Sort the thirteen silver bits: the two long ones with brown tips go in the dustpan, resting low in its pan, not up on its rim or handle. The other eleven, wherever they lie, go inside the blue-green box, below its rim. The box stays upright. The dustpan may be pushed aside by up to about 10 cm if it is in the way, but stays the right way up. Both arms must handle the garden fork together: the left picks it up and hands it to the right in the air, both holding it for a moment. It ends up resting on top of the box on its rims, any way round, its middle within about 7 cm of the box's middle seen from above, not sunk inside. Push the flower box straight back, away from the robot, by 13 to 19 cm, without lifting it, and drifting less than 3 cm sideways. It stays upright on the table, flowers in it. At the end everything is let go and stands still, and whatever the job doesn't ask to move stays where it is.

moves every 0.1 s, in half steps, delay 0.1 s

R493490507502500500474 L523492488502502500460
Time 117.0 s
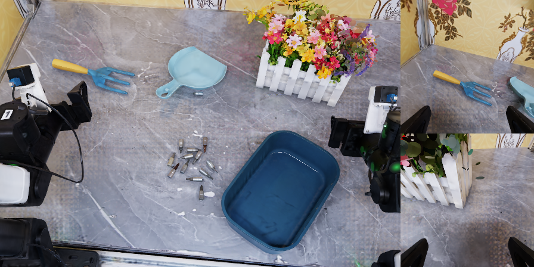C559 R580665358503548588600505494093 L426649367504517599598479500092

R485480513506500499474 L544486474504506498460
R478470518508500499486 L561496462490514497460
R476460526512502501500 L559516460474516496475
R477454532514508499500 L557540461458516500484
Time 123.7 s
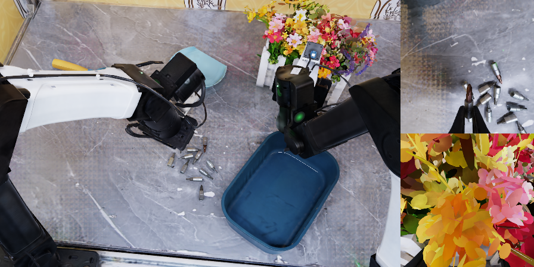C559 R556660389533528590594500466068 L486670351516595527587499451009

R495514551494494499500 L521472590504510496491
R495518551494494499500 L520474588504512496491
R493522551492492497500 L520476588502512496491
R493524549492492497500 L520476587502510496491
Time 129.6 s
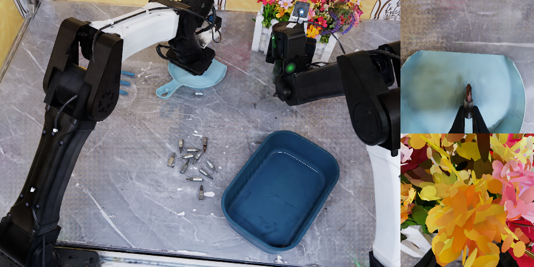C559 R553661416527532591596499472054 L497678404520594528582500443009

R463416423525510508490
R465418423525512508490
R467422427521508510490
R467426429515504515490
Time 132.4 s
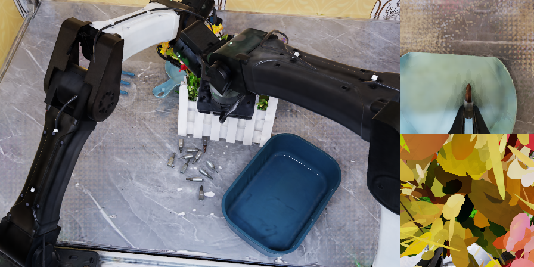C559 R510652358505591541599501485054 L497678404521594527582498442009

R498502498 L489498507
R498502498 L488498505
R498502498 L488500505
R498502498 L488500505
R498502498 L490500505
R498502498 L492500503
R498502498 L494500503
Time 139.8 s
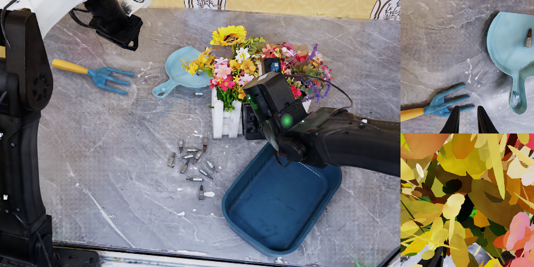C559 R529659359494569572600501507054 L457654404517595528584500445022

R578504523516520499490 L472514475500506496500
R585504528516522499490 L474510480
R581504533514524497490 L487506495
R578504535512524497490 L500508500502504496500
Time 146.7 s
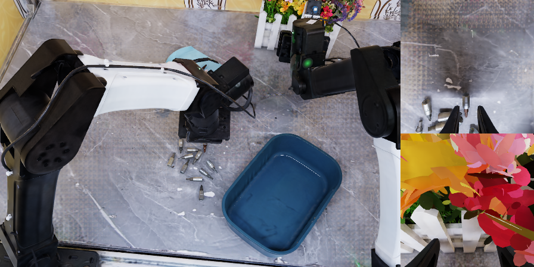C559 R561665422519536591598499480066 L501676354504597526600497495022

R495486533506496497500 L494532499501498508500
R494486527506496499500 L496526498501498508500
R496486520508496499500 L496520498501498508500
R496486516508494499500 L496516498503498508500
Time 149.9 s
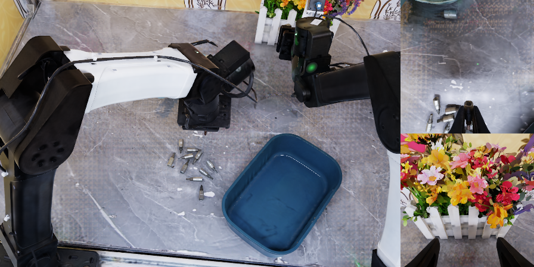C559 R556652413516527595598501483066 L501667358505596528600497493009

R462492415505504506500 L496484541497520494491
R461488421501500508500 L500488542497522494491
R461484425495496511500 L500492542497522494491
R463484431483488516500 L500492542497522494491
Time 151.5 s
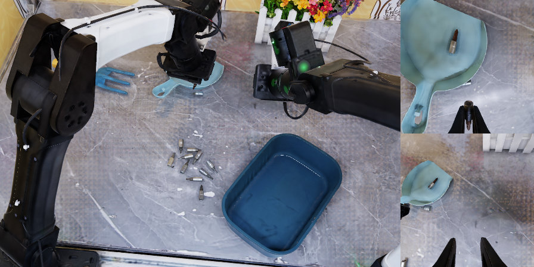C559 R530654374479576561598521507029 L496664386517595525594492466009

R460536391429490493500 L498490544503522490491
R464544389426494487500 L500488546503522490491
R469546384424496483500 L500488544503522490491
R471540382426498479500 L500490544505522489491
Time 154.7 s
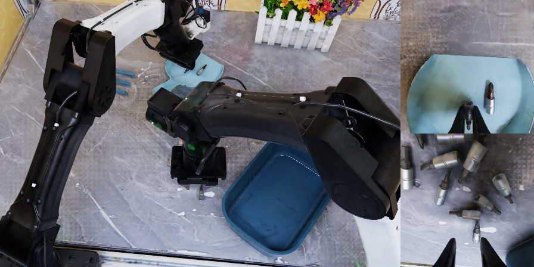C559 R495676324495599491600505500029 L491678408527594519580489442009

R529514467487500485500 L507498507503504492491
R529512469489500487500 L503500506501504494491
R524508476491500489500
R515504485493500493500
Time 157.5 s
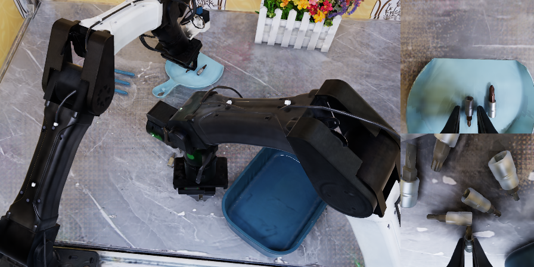C559 R497681320502599485600498500010 L491679409530593519579487440021

R492424505507500509490 L507350513519500490500
R496430502507500509490 L510356517521500490535
R500428500509500507490 L495362513515484489535
R506428497510500503490 L478384504503470490519
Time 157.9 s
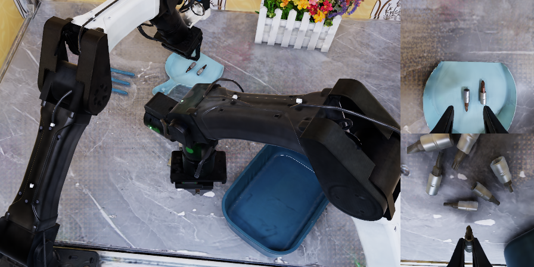C559 R495675321498599487600502500010 L492668411532592523579488440045

R510424497512500501490 L454410498495456492500
R514416499516500501490 L434424500491450493500
R522418502518500500490 L418434502491444493500
R530422501518500498490 L412444500491444493500
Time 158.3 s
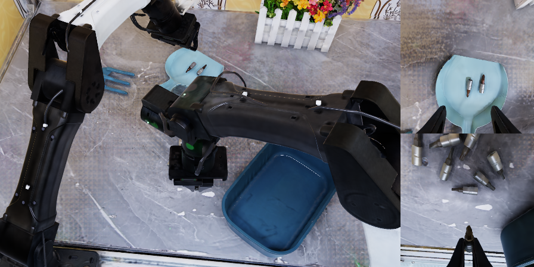C559 R495668320496599490600504500010 L488661410530592525587485453055

R538434500518502498490 L415456498491444493500
R544442500518502496490 L419460497491444491500
R550454497518502496490 L424460499493444491500
R558466495516500495490 L422458501495444490500
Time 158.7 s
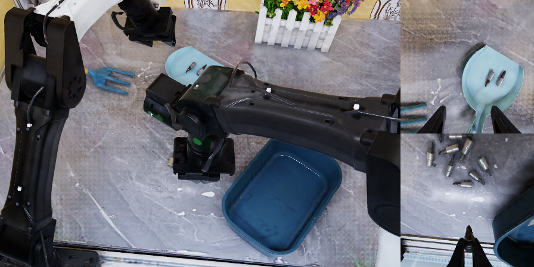C559 R498658320494600498600506501010 L473659410524594524596480483055

R562476492516500495490 L422456503497444492500
R560480494516500495490 L422456503497444492500
R558484499518500496490 L422458503497444492500
R555486503520500498490 L420460501497444492500
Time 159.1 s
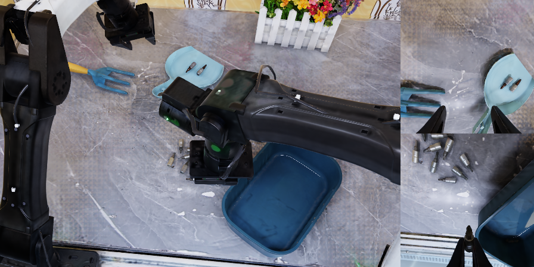C559 R505656317496600503600504500010 L461659410519595524597477511055

R555492505520500500490 L420462499495444494500
R553494507520500500490 L419462497495444494500
R551500509520500500490 L419462497495444494500
R547504510520500500490 L419460494495444494500
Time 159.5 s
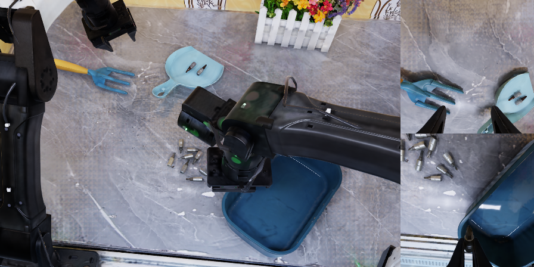C559 R512656315497600508600503500010 L448660411515596524589477538055

R545510512520500500490 L417460494496442496500
R543514514522500500490 L417460492496442496500
R538520515522502502490 L419458494496444496500
R532524517522502502490 L419458494498444496500
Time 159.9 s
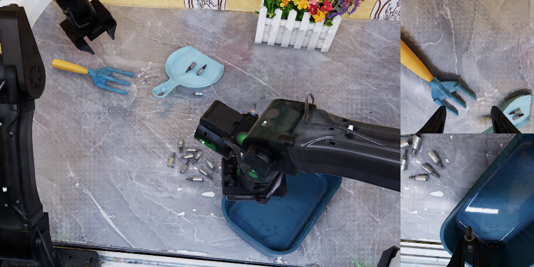C559 R519659314497599514600503501010 L436660411510597522575478563055

R524528520522502502490 L417456498498444496500
R516530521522502502490 L417460498498442496500
R512530521520502500490 L420470499496444498500
R510530519518502500490 L423488495492446499500
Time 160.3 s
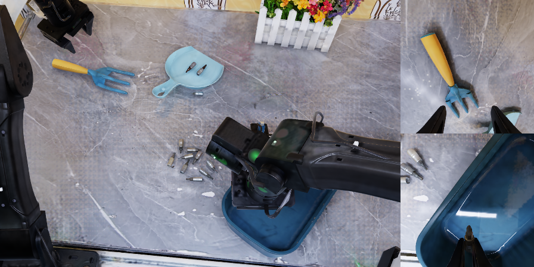C559 R523666314499598519600501500010 L423657411507597522554478581055

R506528518514502499490 L437518492486456499500
R505528514512502497490 L453540486482468498500
R505526512510502495490 L464546485482478498500
R509520509508502495491 L477528488488486499500
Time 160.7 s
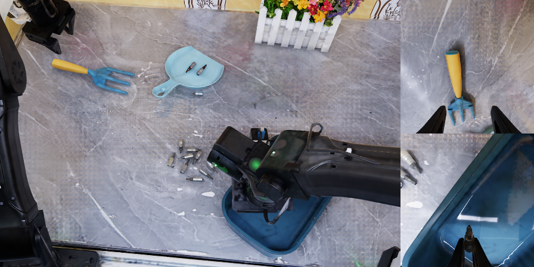C559 R523670315499598522600501500010 L414660411504598518536482592055

R511516509508502495490 L485516493492490501500
R513516509506502495491 L490510497496494502500
R515516507506502495490 L490514497496496502500
R515516507505502493490 L490518497494498503500
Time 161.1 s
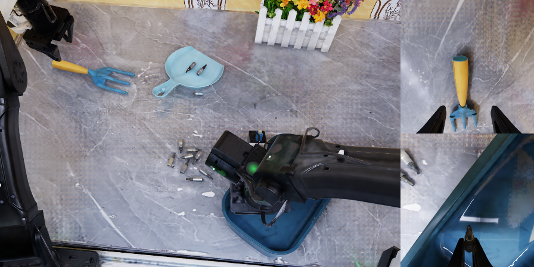C559 R522672315499597523600501500010 L412664410504599514532485594055

R515514507505502493490 L489522493492498501500
R515514507505502493490 L489524493492498501500
R514514505504502496491 L489520493494498503500
R514514505504502496490 L489514495
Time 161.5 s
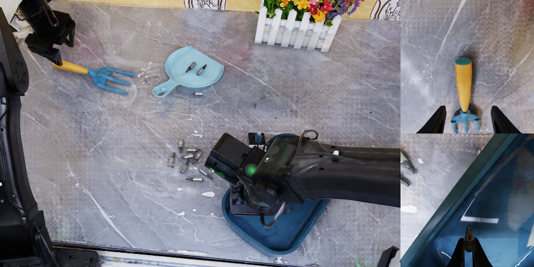C559 R523674315499597523600501500010 L412668409504599511532488594055

R514510505504502496491 L489510495
R514508505504500496491 L489508495
R514506505504502496491 L491504495
R514506505503502494490 L489504495
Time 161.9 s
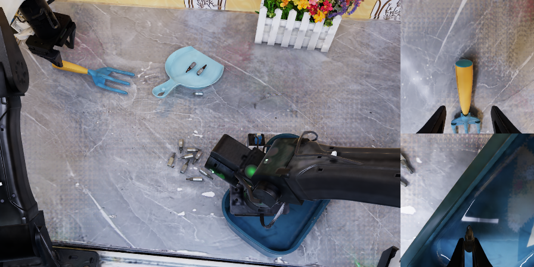C559 R522675315499597523600501500010 L412669409504599511532488594055

R514506505503502494491 L491504495
R514504505504500496491 L494502497
R512502503 L498502496
R506500503
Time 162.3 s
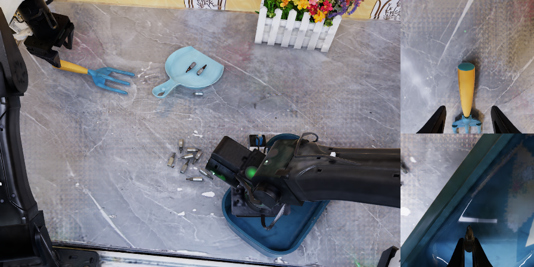C559 R524676315501597523600499500010 L410669409503599511531489594055

R498496504
R496494504
R498496502
R498496502
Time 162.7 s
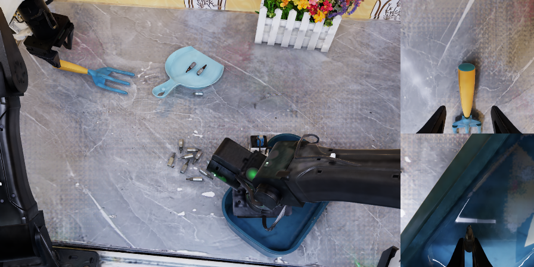C559 R524676315502597524600498500010 L410669409503599511531489594055

R498496502
R498496500
R498496500
R498496500
hold
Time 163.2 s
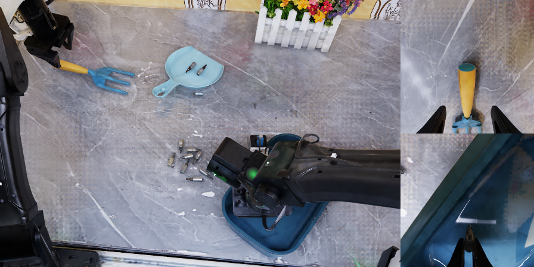C559 R524676315502597524600498500010 L410669409503599511531489594055

hold
hold
R500500500500502500514
R500500500500502500513
R500500500500502500511
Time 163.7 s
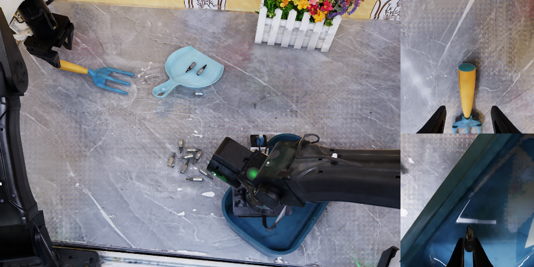C559 R524676315501597524600498500016 L410669409503599511531489594055

hold
hold
hold
R494464505505500506500
R491428507507500509500
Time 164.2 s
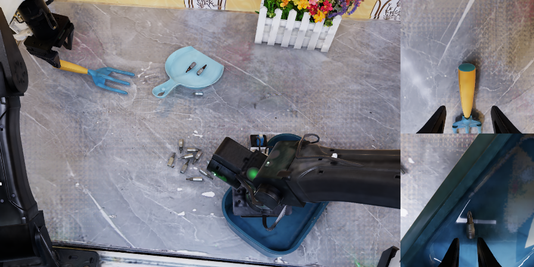C559 R524675315501597524600499500022 L410669409503599511531489594055

R483402516507500509500
R478394522505500506500
R475426530
R473456537495500492500
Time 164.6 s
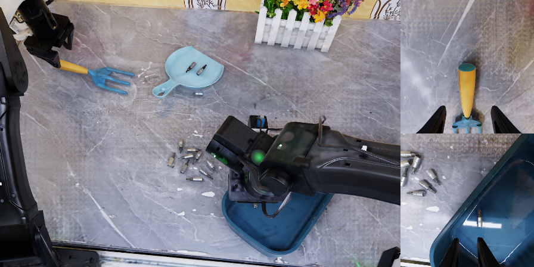C559 R519660318493595530600507500022 L410669409503599511531489594055

R468488543493498489500
R460506548493498489500
R454516550495496490500
R451518553495496494500
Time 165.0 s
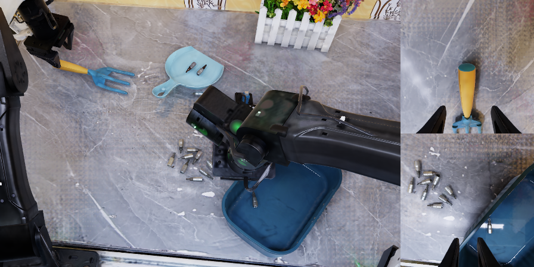C559 R513656326496596529600505499022 L410669409503599511531489594055

R447520555498496496500
R447522557
R443522556
R443522558
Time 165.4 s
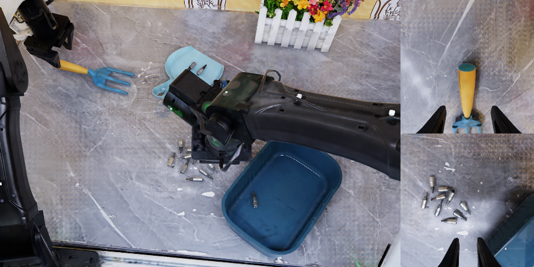C559 R504658335497596529600504499022 L410669409503599511531489594055

R443526558498496496500
R447528555496496496500
R449534553495496494500
R451538553495496494500
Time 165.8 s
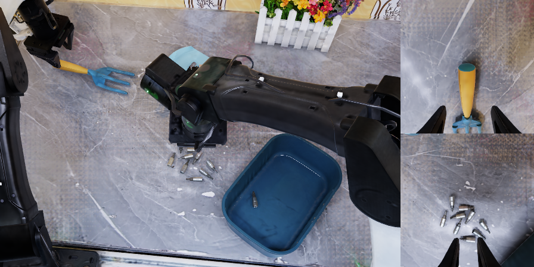C559 R494660345496595530600505500022 L410669409503599511531489594055

R456552546493496495500
R466562539493498493500
R482554524493498493500
R493558511491498493500
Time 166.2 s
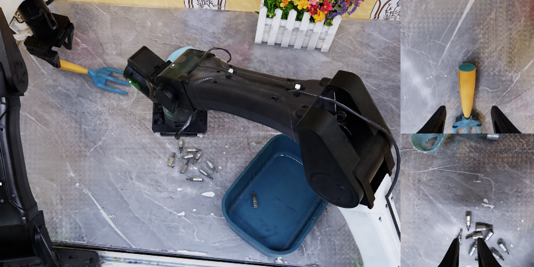C559 R486665352496595529600504500022 L410669409503599511531489594055

R500556502491496493500
R500556502493496493500
R498558504493498495500
R500554504493498495500
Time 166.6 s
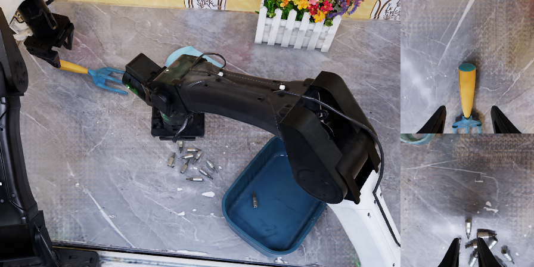C559 R486670353499596527600501500022 L410669409503599511531489594055

R500550502494498497500
R502546502496498496500
R502546500496498496500
R506552497493498495500
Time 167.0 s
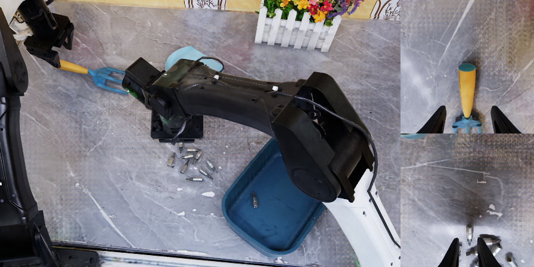C559 R485673353499596527600501500022 L410669409503599511531489594055

R510556495491498493500
R509554493491498493500
R509546493493498493500
R510540495493498495500
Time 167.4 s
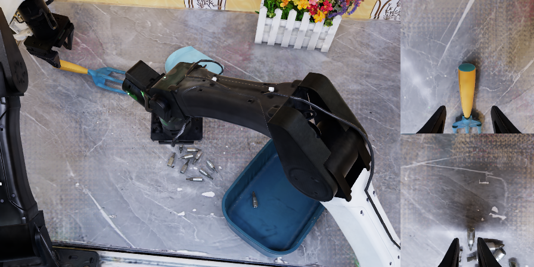C559 R485675353499596527600501500022 L410669409503599511531489594055

R508538495493498495500
R508538495493498495500
R510538495493498495500
R510532495493498495500
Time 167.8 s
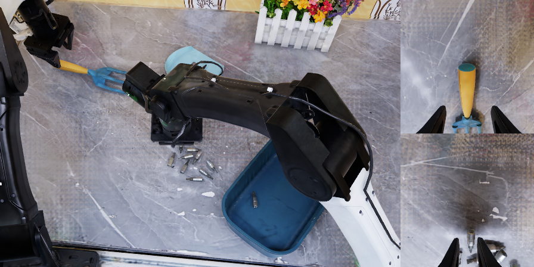C559 R485677353500596527600500500022 L410669409503599511531489594055

R508522495496498496500
R500506498
hold
R496498498
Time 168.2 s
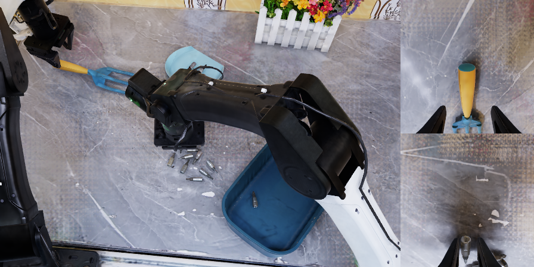C559 R487681353502597525600497501022 L410669409503599511531489594055

R496498498
R496496498
R498498498
hold
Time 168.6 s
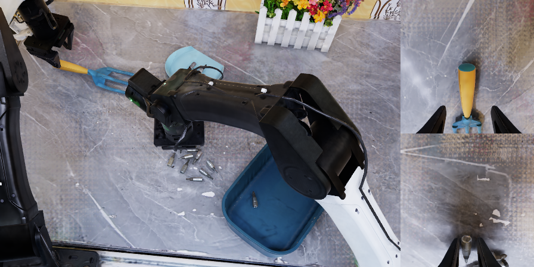C559 R486681353502597524600498501022 L410669409503599511531489594055

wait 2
R500498500500500500478
R498498500500500500478
R500498500500500500490
R500498500500500500490
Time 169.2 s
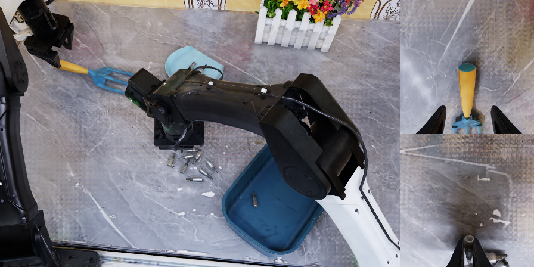C559 R486681353502597524600498501010 L410669409503599511531489594055

R500498500500500500490
R494460503505500506490
R491422507507500509490
R494390505509500513490
R494358505514500517490
R515364491513500515490
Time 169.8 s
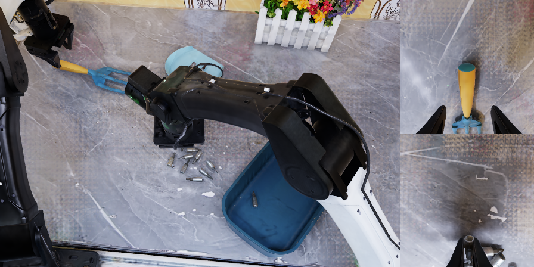C559 R486677352501597525600499501010 L410669409503599511531489594055

R538388476511500511490
R563426460505500506490
R574456451
R574464453
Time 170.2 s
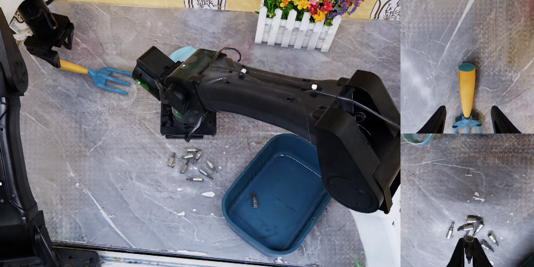C559 R492662348497596528600503501010 L410669409503599511531489594055

R570460457504502504490
R565454462507500507490
R563454464509500509490
R565456464509500509490
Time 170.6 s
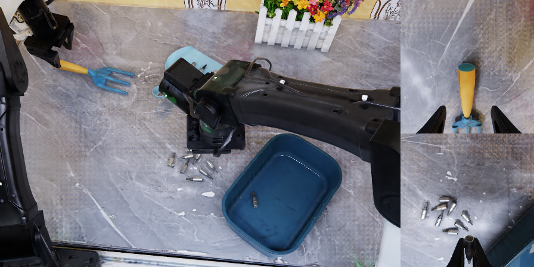C559 R505659339499596526600501501010 L410669409503599511531489594055

R565462462507500507490
R567466460505500506490
R566472458505500506490
R568490455
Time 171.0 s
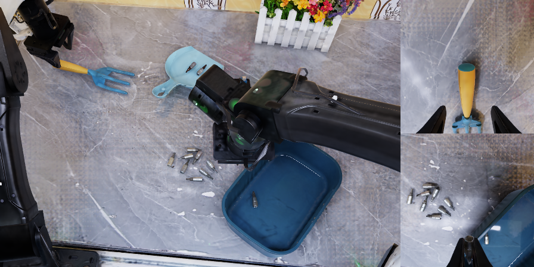C559 R516655332497596528600503501010 L410669409503599511531489594055

R570504455
R555530465
R540548478
R519560492504500504490
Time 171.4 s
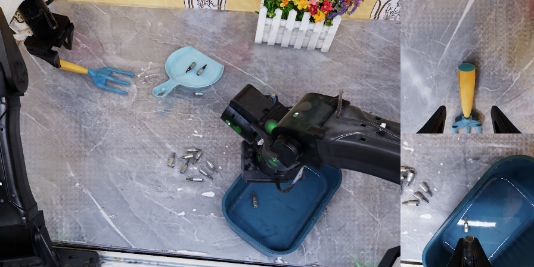C559 R527658323498596527600502501010 L410669409503599511531489594055

R504556502502500502490
R493542511
R489526513504500504490
R495526509
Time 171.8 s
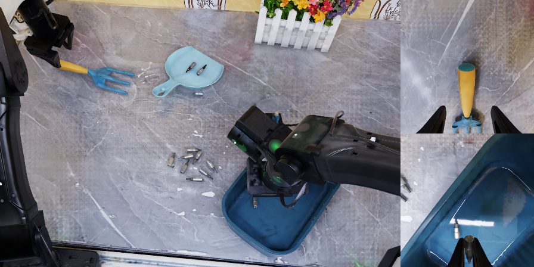C559 R530667322499597526600500501010 L410669409503599511531489594055

R497522506502500502490
R498526504500500500490
R500524504498500498490
R500522502
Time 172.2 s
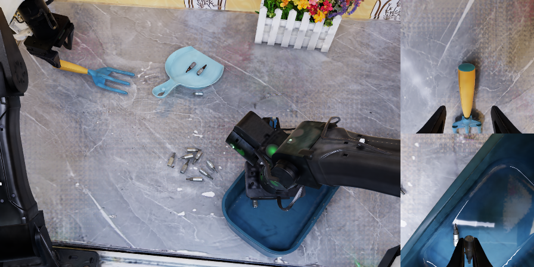C559 R529671322499597526600500501010 L410669409503599511531489594055

R502520502500500498490
R504520500
R504520502500502498490
R502514502
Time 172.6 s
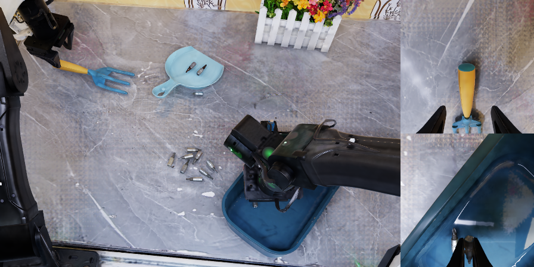C559 R530674322501597524600499501010 L410669409503599511531489594055

R500508502
hold
hold
hold
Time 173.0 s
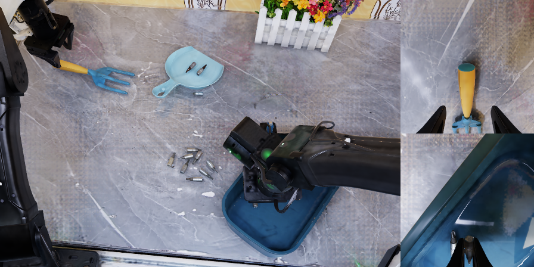C559 R529676322501597524600498501010 L410669409503599511531489594055

R504502502
R504502502
hold
hold
hold
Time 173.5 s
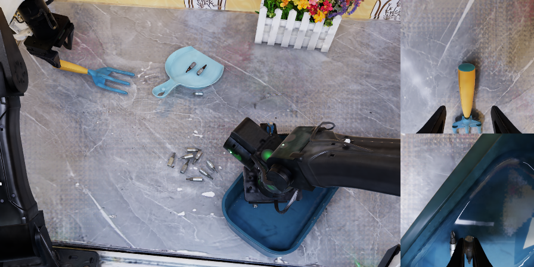C559 R530676322501597524600499501010 L410669409503599511531489594055

hold
hold
R502498502500500500514
R502498502500500500513
R502498502500500500511
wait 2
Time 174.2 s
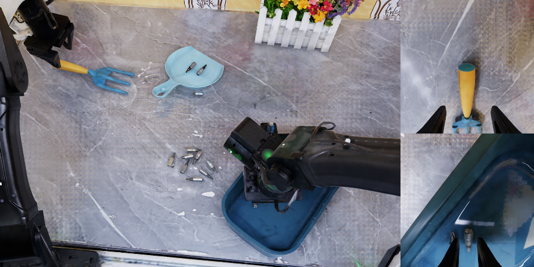C559 R530676322501597524600499501022 L410669409503599511531489594055

hold
R496462502504500504500
R492426505507502509500
R475402510505506512500
R459392516503512510500
R443416517497516506500
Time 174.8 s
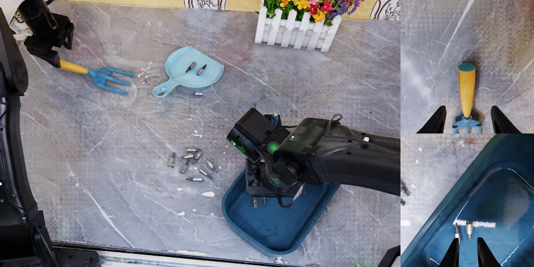C559 R528667323498596527600502499022 L410669409503599511531489594055

R441444512490520501500
R434474506486520497500
R430486507484520498500
R425488509486520499500
